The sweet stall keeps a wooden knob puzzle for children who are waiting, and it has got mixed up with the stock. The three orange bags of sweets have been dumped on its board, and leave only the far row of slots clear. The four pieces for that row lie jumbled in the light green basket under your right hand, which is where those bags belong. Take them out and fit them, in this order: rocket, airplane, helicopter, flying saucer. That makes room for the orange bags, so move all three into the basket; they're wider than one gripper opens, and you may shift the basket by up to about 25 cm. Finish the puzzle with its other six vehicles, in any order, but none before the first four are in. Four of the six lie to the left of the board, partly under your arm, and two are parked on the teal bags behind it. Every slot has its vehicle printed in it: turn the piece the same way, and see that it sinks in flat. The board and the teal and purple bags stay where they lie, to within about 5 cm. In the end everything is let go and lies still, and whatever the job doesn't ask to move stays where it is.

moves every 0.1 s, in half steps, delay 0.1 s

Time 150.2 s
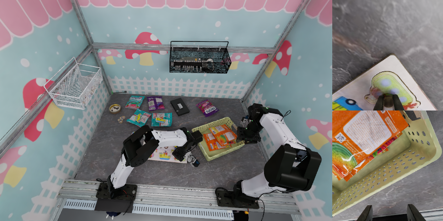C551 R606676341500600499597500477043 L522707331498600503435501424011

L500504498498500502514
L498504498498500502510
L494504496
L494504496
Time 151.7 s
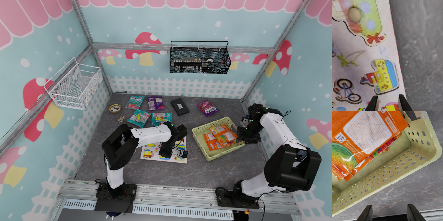C551 R606676341500600499597500477043 L493698331492600497485496401024

L375464551531372480500
L371466553531372480500
L369468553531374482500
L367470554529376482500
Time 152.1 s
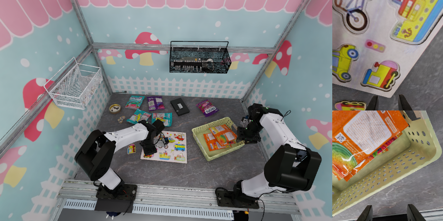C551 R606676341500600499597500477043 L473697334496600499541501409024

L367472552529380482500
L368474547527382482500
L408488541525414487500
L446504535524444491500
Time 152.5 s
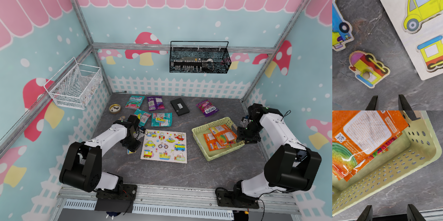C551 R606676341500600499597500477043 L449697338500600503588502452024

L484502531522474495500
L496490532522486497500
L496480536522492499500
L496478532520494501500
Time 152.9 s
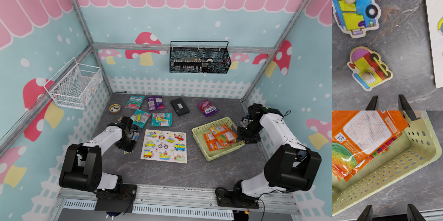C551 R606676341500600499597500477043 L446700338502600505594500465024

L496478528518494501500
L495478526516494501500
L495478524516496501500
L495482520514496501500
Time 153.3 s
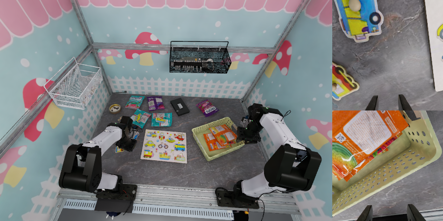C551 R606676341500600499597500477043 L446699339502600507594500467024

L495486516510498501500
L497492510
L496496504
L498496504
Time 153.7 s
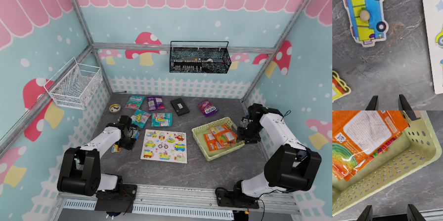C551 R606676341500600499597500477043 L445697341502599512595502468024

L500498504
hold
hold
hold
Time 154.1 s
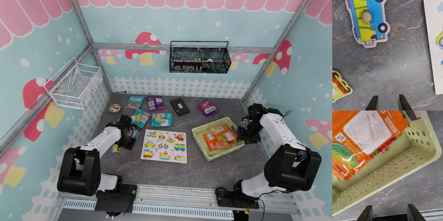C551 R606676341500600499597500477043 L445697342502599513595502468024

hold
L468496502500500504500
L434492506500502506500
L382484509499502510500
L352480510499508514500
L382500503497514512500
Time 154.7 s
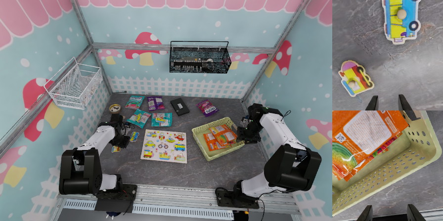C551 R606676341500600499597500477043 L429694345497599516597507476024

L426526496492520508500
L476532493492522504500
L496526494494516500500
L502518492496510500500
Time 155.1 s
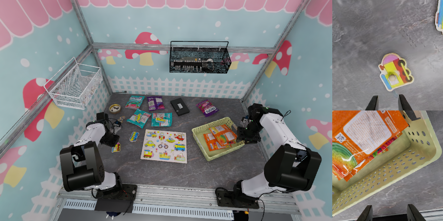C551 R606676341500600499597500477043 L419695346494599515595511471024

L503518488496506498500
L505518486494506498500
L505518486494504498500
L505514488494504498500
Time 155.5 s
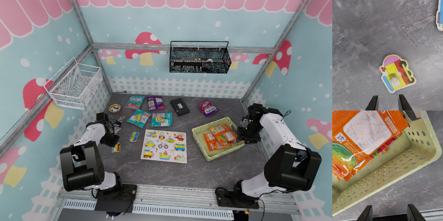C551 R606676341500600499597500477043 L419696345493599515594511468024

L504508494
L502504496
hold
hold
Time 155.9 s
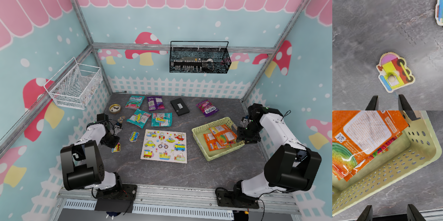C551 R606676341500600499597500477043 L419697344494599513594510467024

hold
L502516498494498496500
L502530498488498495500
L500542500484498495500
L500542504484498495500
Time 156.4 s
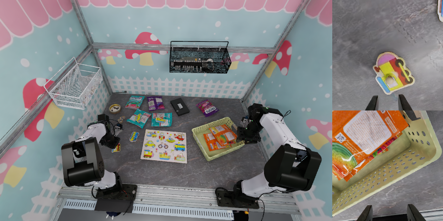C551 R606676341500600499597500477043 L419701343495600508594507467024

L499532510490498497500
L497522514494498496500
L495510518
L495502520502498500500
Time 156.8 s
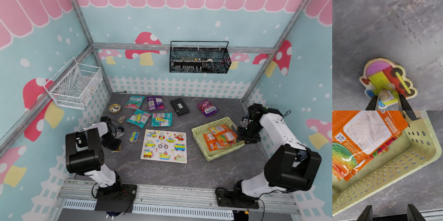C551 R606676341500600499597500477043 L420708342498600498594501466024

L497498516
L497498516
L497498516
L497498516
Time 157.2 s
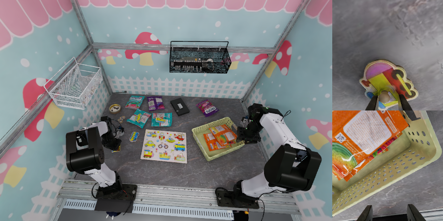C551 R606676341500600499597500477043 L420708342499600497594501466024

L497498516
L497498516
L497498512
L499498510
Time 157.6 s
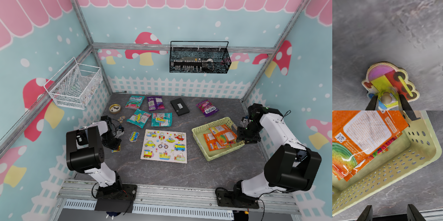C551 R606676341500600499597500477043 L419708343498600498594501466024

L498498508
L500498504
hold
hold
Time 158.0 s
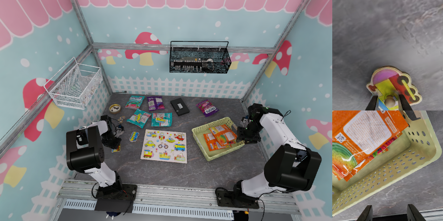C551 R606676341500600499597500477043 L419708345498600500594502467024

L502500496
L502500494
L502500494
L502500494
L502500496
hold
L502502496498502498500
L502504494496502498500
L502504494496500498495
L502504496496500498495
L500504496496500500492
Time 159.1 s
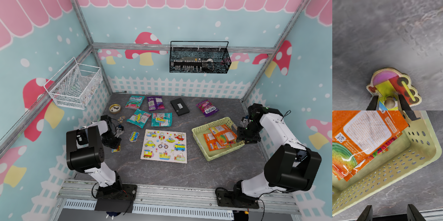C551 R606676341500600499597500477043 L419708345499600500594501467022

L498504496496500500492
L498504496498502500492
L498504496498502502494
L498504496498500502495
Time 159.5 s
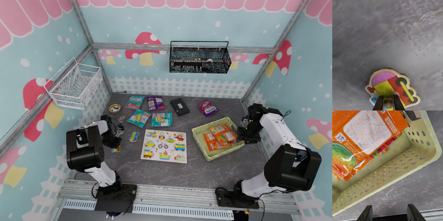C551 R606675341500600499597500477043 L419708345499600499594500467011

L498504496498500502495
L498504496498500502495
L498478496498500502506
L500454496
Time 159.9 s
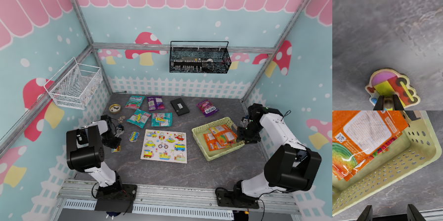C551 R606675341500600499597500477043 L419708345499600499594500467011

L528442492498528500500
L558434493502556498500
L593448487504588498500
L615464482504610496500
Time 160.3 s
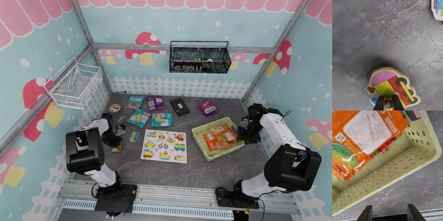C551 R606675341500600499597500477043 L425701344498600498586501449011

L625482477502622496500
L624492469500624496500
L625494471502626496500
L623492475504626494500
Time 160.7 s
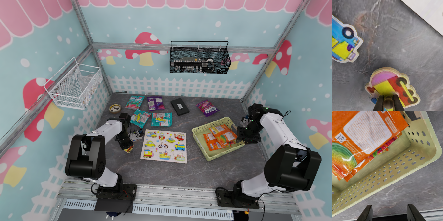C551 R606675341500600499597500477043 L446701341498600499538500407011

L623492479506626494500
L623492481506626494500
L615496486506616494500
L608500492506606494500
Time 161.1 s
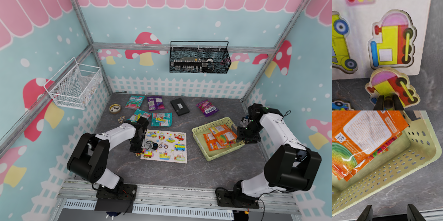C551 R606675341500600499597500477043 L464701337498600500473499404011

L572508502506572492500
L542516506506542492500
L520510507504520494500
L514504503502510494500
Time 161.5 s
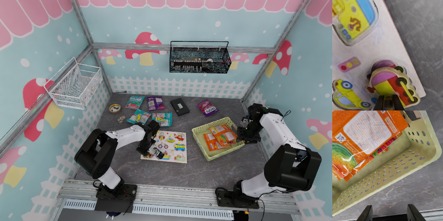C551 R606675341500600499597500477043 L473704337500600502446501416011

L510498497500506496500
L508496496
L508496494
L506496494
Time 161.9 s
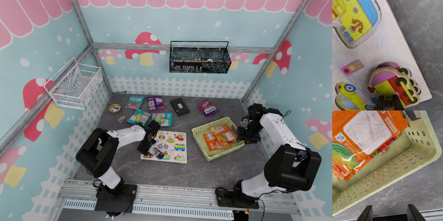C551 R606675341500600499597500477043 L473704338500600502445502417011

L506496496
L504496496
L504496496
L502496496
L502496498
L500496498
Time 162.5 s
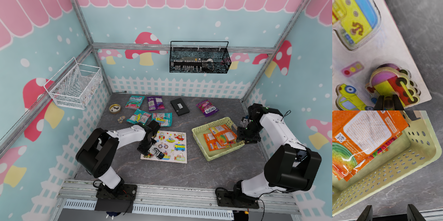C551 R606675341500600499597500477043 L473704337501600501445502417011

hold
hold
hold
hold
